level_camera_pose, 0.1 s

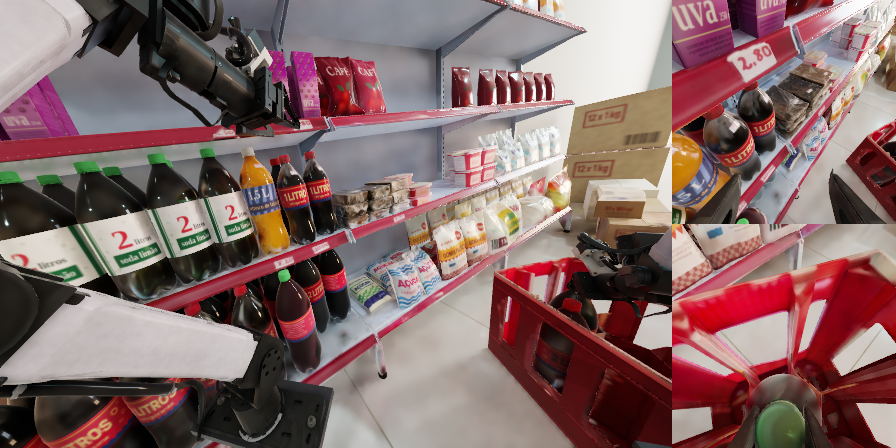R 621 451 454, 23 63 74, 96 0 -29, 29. L -92 -85 407, 38 38 84, 91 0 -41, 60. Camera 590, -5 30 95, 98 18 0
R655613364523563574596500471029 L477479352538538584591500459060

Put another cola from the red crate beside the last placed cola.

R657607366524559577596500471000
